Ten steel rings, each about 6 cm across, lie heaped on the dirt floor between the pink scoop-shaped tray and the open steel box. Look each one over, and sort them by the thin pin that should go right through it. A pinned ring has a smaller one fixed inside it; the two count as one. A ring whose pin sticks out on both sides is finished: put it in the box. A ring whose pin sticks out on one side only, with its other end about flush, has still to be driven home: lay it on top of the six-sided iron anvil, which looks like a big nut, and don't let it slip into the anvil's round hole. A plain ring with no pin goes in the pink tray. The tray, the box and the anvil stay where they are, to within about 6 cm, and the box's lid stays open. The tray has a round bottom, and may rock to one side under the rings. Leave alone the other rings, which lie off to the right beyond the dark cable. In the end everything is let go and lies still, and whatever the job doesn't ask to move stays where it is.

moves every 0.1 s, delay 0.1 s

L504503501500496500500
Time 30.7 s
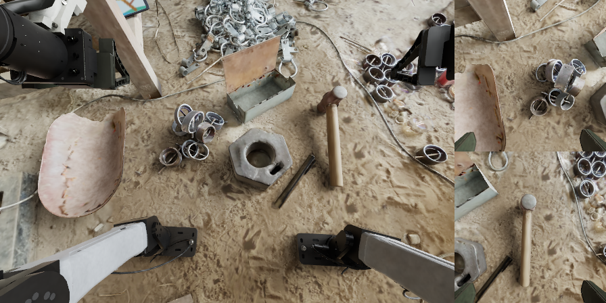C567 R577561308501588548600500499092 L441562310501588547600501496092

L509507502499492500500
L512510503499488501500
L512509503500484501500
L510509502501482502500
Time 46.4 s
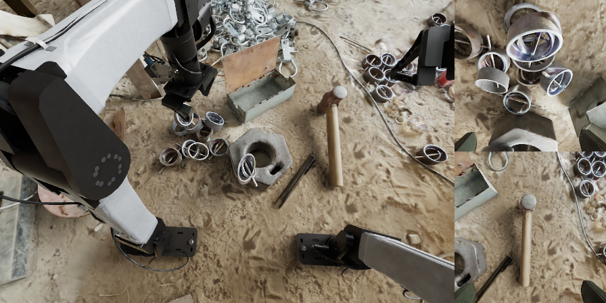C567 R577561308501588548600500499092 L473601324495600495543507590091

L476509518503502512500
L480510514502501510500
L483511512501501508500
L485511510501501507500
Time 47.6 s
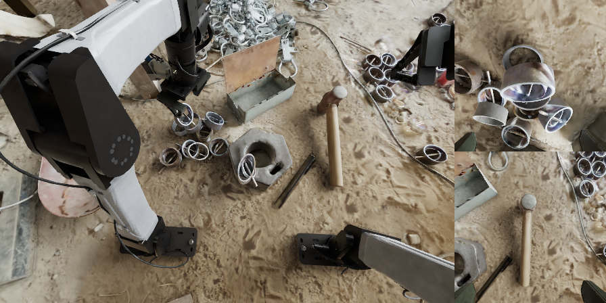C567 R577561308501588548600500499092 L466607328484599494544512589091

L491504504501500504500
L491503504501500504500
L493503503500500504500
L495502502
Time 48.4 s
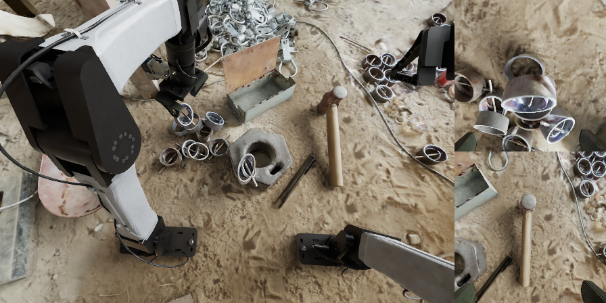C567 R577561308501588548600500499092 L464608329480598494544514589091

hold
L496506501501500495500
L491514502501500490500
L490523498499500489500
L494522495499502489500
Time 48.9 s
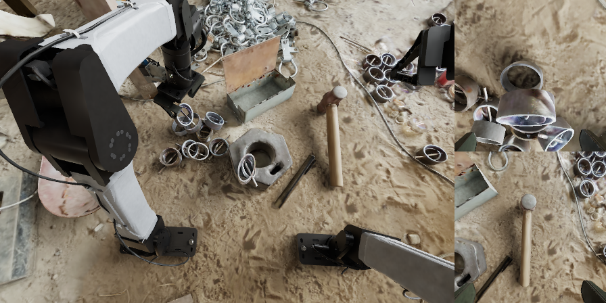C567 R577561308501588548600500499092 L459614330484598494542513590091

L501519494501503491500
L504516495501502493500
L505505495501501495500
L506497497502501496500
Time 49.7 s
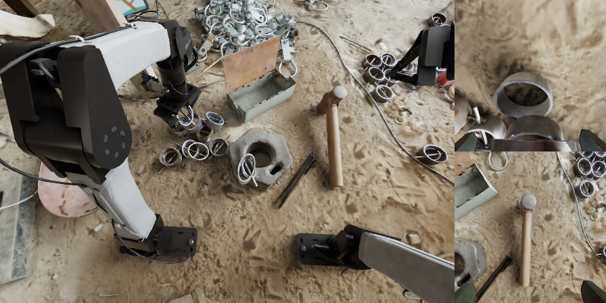C567 R577561308501588548600500499092 L458623329488599493545512589091

L504493499502500497460
L503495500501500498460
L502498500500500499460
L501499500500500499460
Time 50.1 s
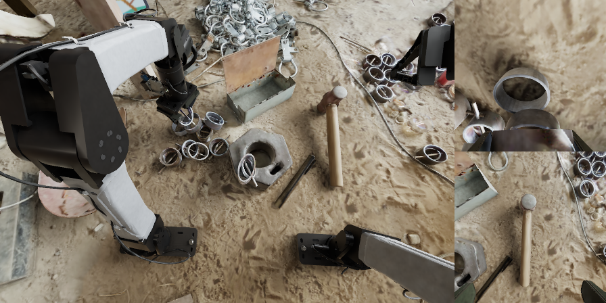C567 R577561308501588548600500499092 L459622329491599495545509589064

L501499500500500499460
L501499500500500499460
L502492499
L503485499
L505473500
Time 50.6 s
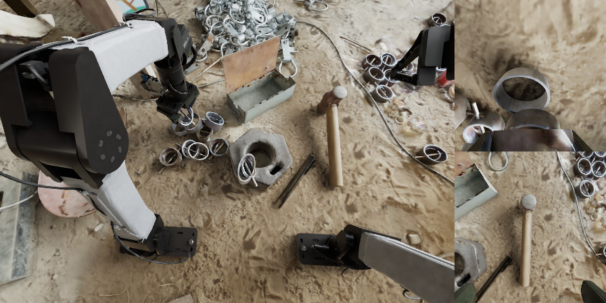C567 R577561308501588548600500499092 L459621328491599494545510589064

L506462502
L506457506504500499490
L504458508505500500490
L503462508505500501490
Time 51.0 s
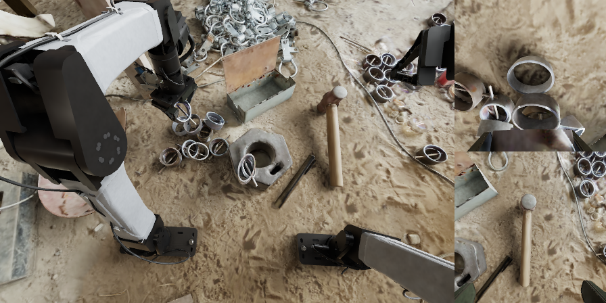C567 R577561308501588548600500499092 L460612327492599491545511589064

L503465507504500501490
L502475506504500501490
L502486506504500501490
L502494503
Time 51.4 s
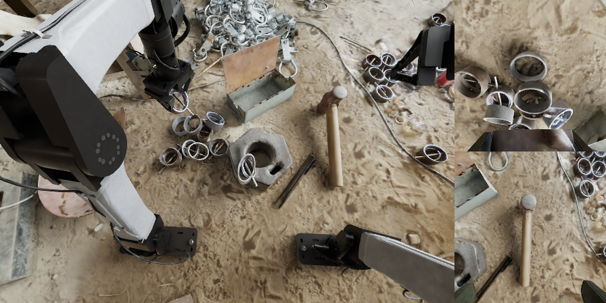C567 R577561308501588548600500499092 L460603328493600494545509589064

L502494503
L502494503
L502494503
L502495502
L501496502
L499497501
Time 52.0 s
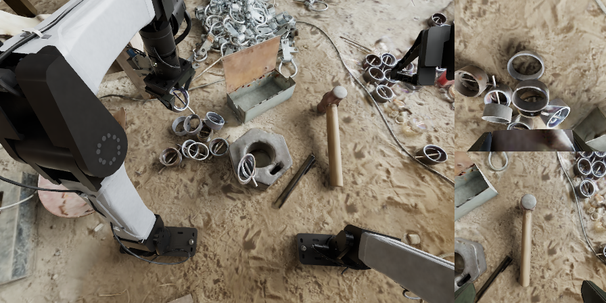C567 R577561308501588548600500499092 L461602329493600495546508589064

L498498501
L498500500
hold
hold
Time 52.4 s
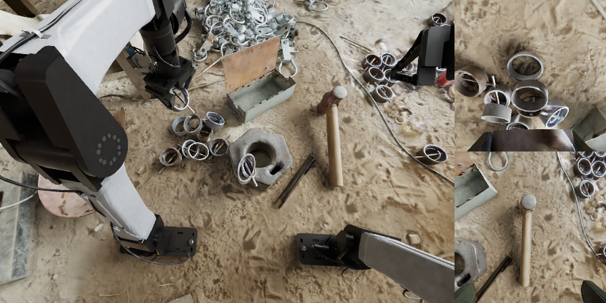C567 R577561308501588548600500499092 L461602329492600496545508589064

hold
hold
L500489500503500499490
L501478500506500499490
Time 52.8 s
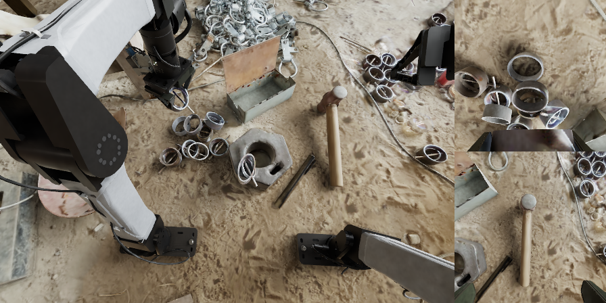C567 R577561308501588548600500499092 L460602329491600496545508589064

L512469496508500494490
L524465492508501489490
L534483487501501485490
L541503484495502483490
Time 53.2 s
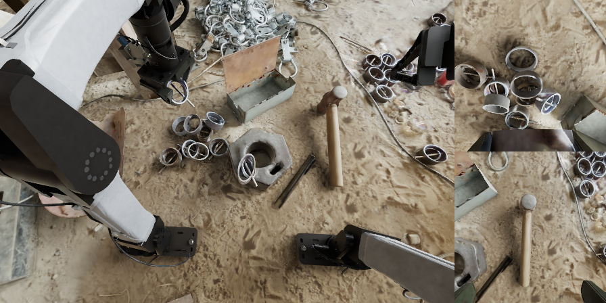C567 R577561308501588548600500499092 L465591327497600505546497589064

L539516485491502484490
L539524481487502484490
L540526482487501483490
L538526483487501484490
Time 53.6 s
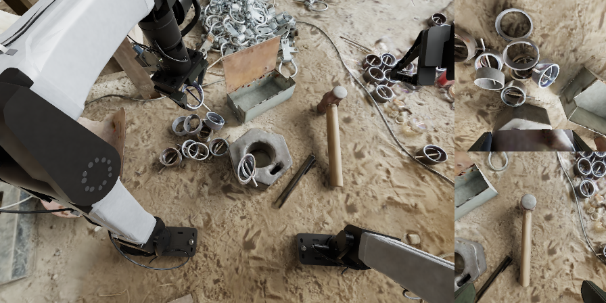C567 R577561308501588548600500499092 L474594323508600499548497588064

L540527481486501483490
L542529480485501483490
L539529481485501484490
L540530480484502483490
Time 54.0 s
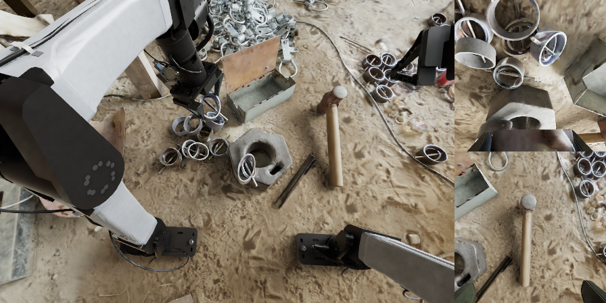C567 R577561308501588548600500499092 L486600318523597490550497586064

L541532479483502483490
L539532479483501484490
L538531479483501484490
L535529481484500485490
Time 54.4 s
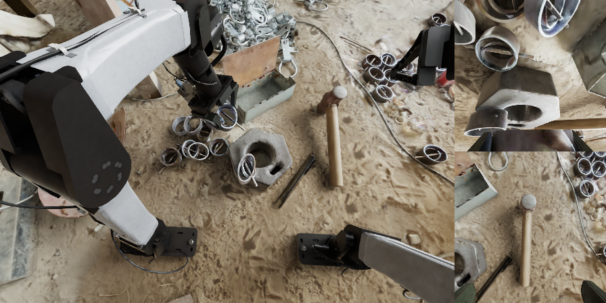C567 R577561308501588548600500499092 L497606314536592482552497585064

L531528481485500487490
L527525482485500488490
L519519486487500491490
L514520489489500493490
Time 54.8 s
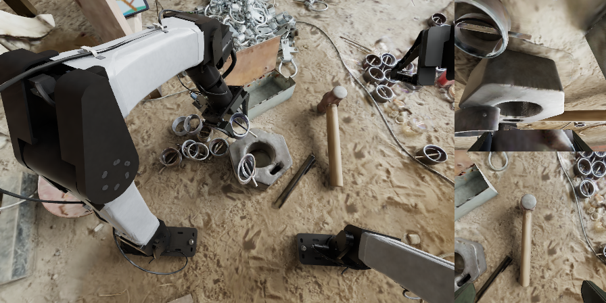C567 R577561308501588548600500499092 L504611311544586475553498585064

L511522491491499494490
L509524491491499495490
L508523490490500496490
L507522490490500496490
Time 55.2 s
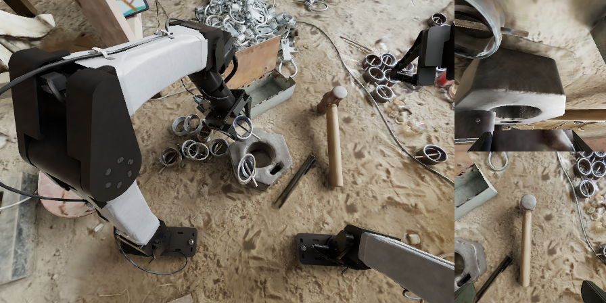C567 R577561308501588548600500499092 L505613311546585475553497585064

L508522491491500496490
L508522490491500496490
L507520490491500496490
L506518490491500497490
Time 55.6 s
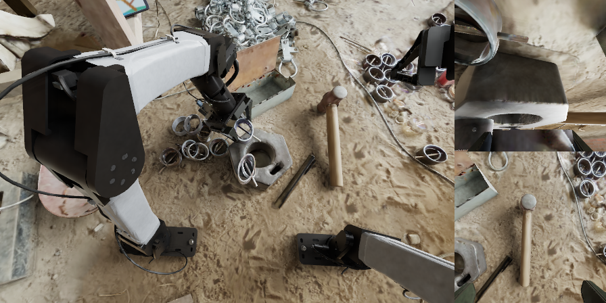C567 R577561308501588548600500499092 L506616310546585474553497585064

L505515491492499497490
L505514492492499497490
L505513492492499497490
L505513492492500497490
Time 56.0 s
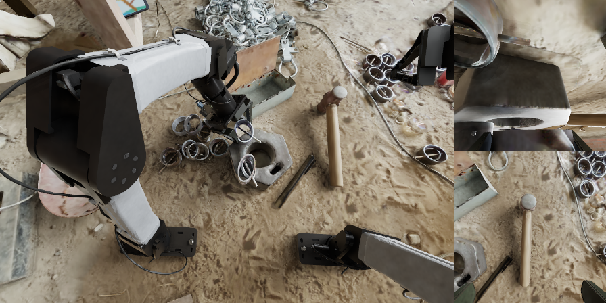C567 R577561308501588548600500499092 L506617310547584472553498585064

L504511493493500497490
L503506495496500497490
L503501498
hold
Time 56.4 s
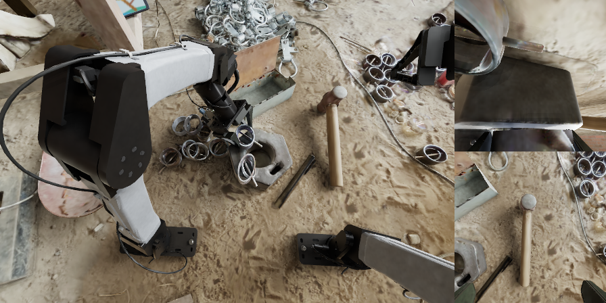C567 R577561308501588548600500499092 L507620308549581468553502585064

hold
hold
hold
L499500501501500501516
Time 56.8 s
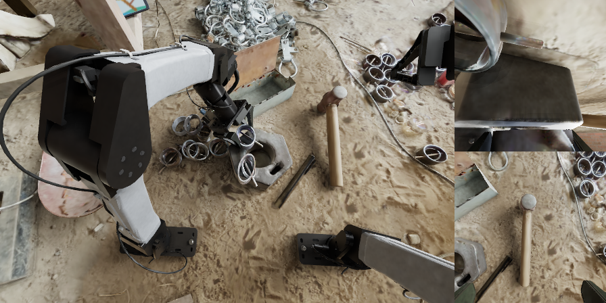C567 R577561308501588548600500499092 L507620308549581468553502585064

L499500501500500501516
L499500501500500501514
hold
hold
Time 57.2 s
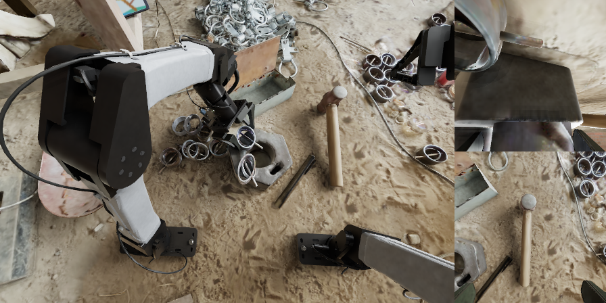C567 R577561308501588548600500499092 L508620308550581468553502585079

hold
L498488502
L497475502502500501500
L482466507507499506500
L467461512512498511500
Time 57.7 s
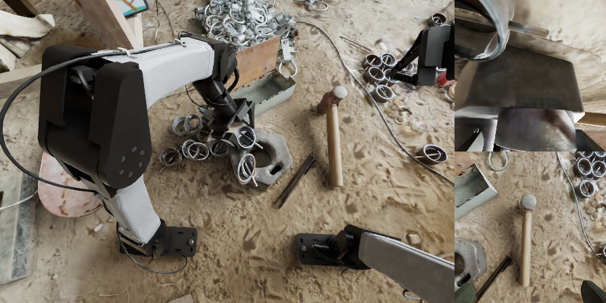C567 R577561308501588548600500499092 L507616307548581465553505585079

L457467515517497514500
L450476519520496516500
L455487515516497515500
L453492511514497517500
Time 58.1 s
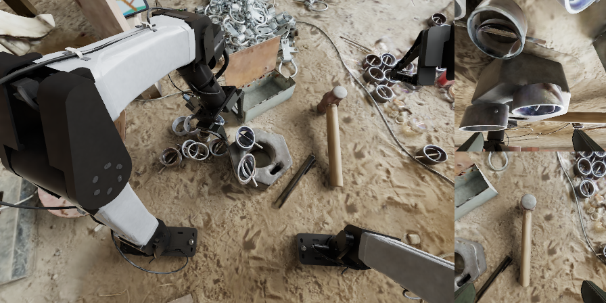C567 R577561308501588548600500499092 L497608311540589478549499587079

L449495509513497518500
L453495506511497516500
L450494507512497517500
L448495507513497518500
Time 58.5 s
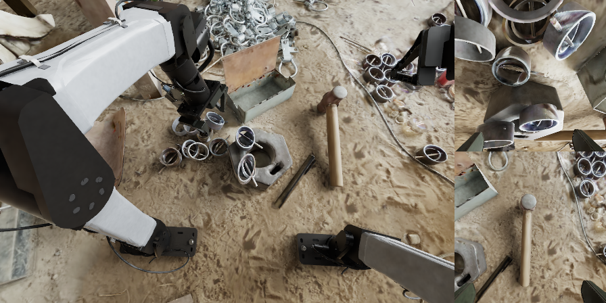C567 R577561308501588548600500499092 L486606314528595490546496589079

L452495506512497516500
L455498507513498516500
L459501507512498514500
L462503505510498514500
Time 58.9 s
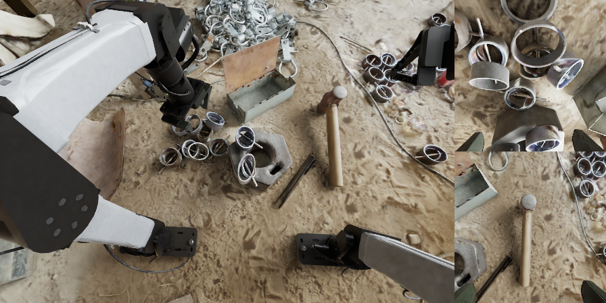C567 R577561308501588548600500499092 L473606316514599502544492589079

L468501503507498511500
L477504502505499509500
L482507501504499507500
L485508500503500506500
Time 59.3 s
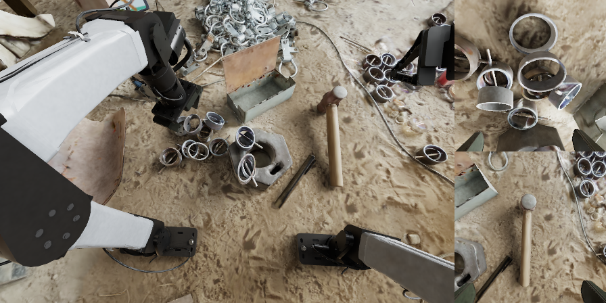C567 R577561308501588548600500499092 L468609317508599507544491590079

L486507499503500505500
L487506500503499504500
L487506500503499504500
L488505500503499504500
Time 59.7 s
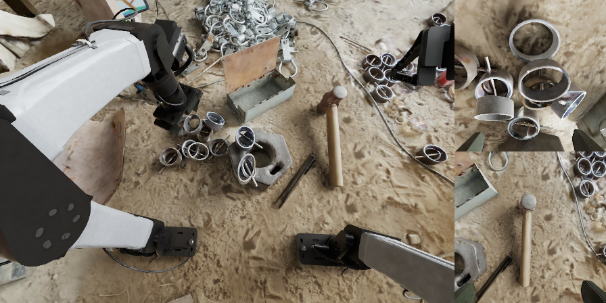C567 R577561308501588548600500499092 L467612318506600508544490589079

L488504499502499504500
L488501499502499504500
L489499499502499504500
L489499499502499504500
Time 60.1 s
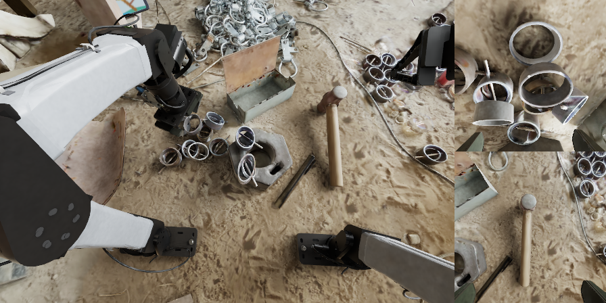C567 R577561308501588548600500499092 L466613318506600508544490589079

L490499499502499504500
L490499499502499503500
L491497500502500503500
L494497501
L497498500
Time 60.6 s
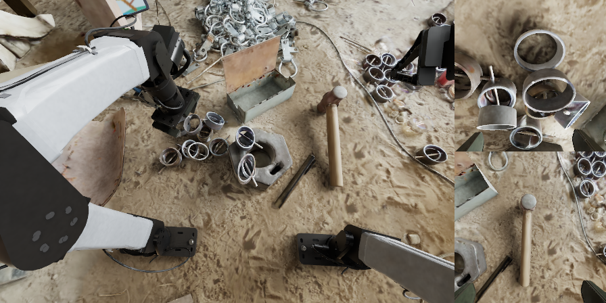C567 R577561308501588548600500499092 L464613317503600509543490590079

hold
hold
hold
hold
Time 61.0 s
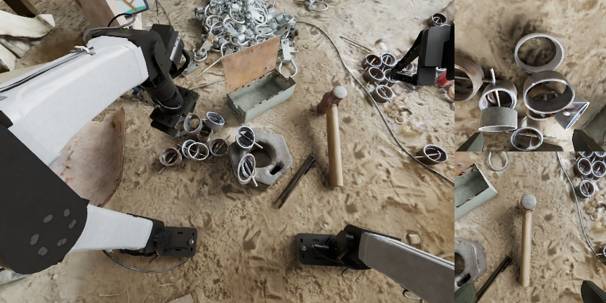C567 R577561308501588548600500499092 L464613317502600510544490589079

L504506506
L507511511
L509522516499499500500
L511532518
L509534513497498501500
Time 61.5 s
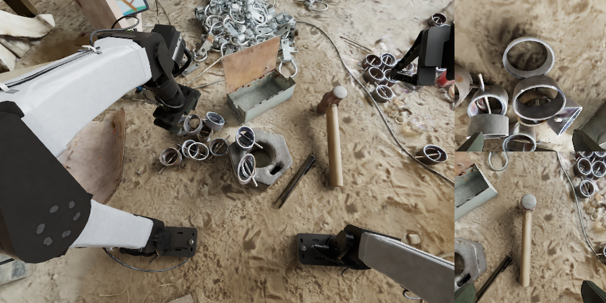C567 R577561308501588548600500499092 L464616322503599512544488589079

L507533506497498501500
L506530501497499501500
L505529499496499501500
L505522497496499501500
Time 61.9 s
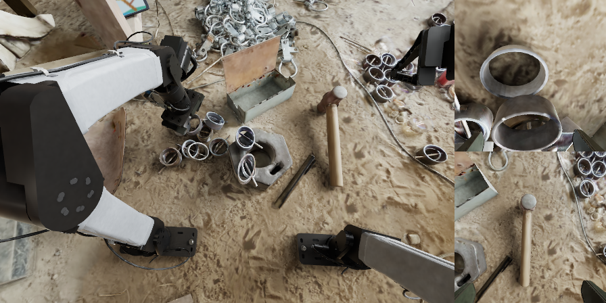C567 R577561308501588548600500499092 L465624325502599513543487589079

L505515496496500501500
L505510497497500501500
L506509498
L506509498
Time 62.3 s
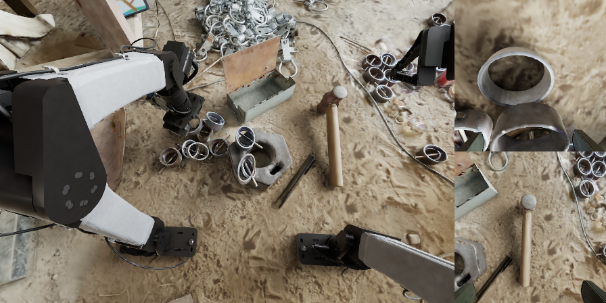C567 R577561308501588548600500499092 L465626325502599512543488590079

L505509498
L504507498498499500460
L502504499499499500460
L501502499499499500460
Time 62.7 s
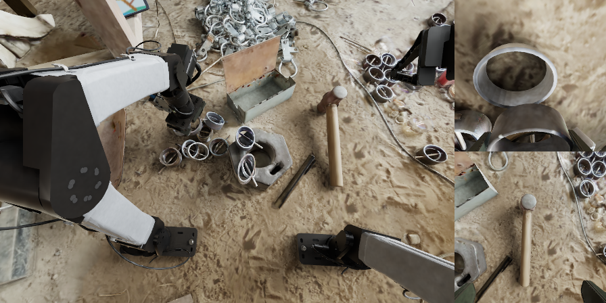C567 R577561308501588548600500499092 L466628325501599511543490590064

L501502499499500500460
L501502499499500499460
L501497499
L501491499
L501481499
L502472500
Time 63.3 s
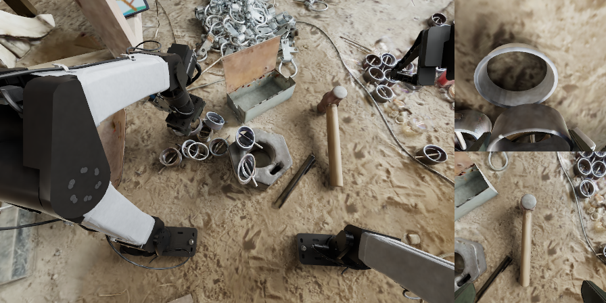C567 R577561308501588548600500499092 L466628324501600509542491590065

L503461507503500499490
L505452514507500498490
L504448514508500497490
L503448512508501497490
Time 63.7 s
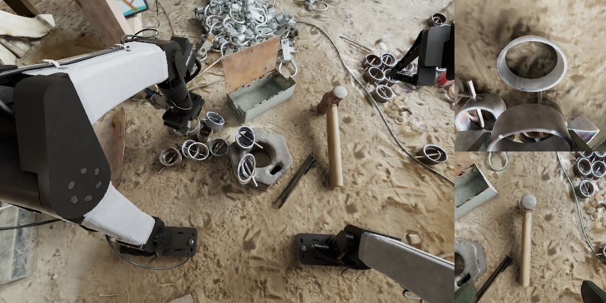C567 R577561308501588548600500499092 L466622322500600503542498591065

L503456512509501497490
L503465512510501497490
L502472509509501497490
L502474508508501497490
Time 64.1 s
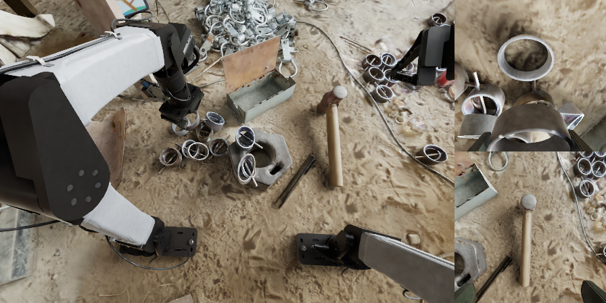C567 R577561308501588548600500499092 L466617323500600504542497591065

L502474508508501497490
L501474508508501498490
L502477507507500498490
L501486505504500498490
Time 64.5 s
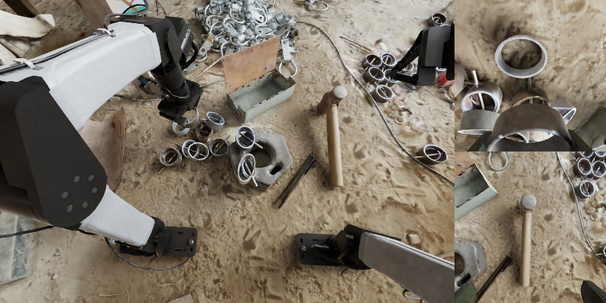C567 R577561308501588548600500499092 L466611325501600510542491590065

L500496501
hold
hold
hold
hold
